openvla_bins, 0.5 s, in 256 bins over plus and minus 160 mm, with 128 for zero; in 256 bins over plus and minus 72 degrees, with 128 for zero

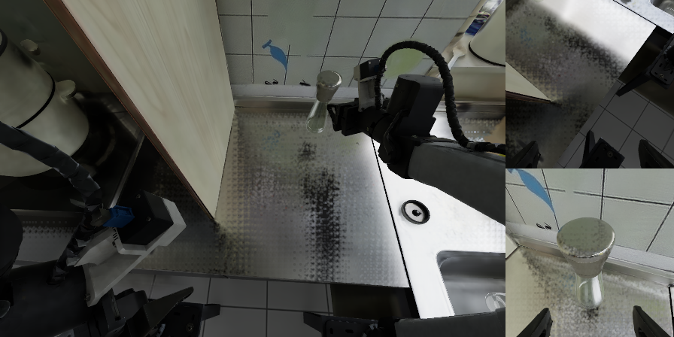R 225 -155 539, -23 -55 80, 96 -24 11, 70. L -103 113 266, 56 8 83, 56 70 -44, 82. Camera 747, -3 -51 -86

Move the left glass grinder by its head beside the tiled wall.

130 130 125 128 128 128 193 128 128 128 128 128 128 229
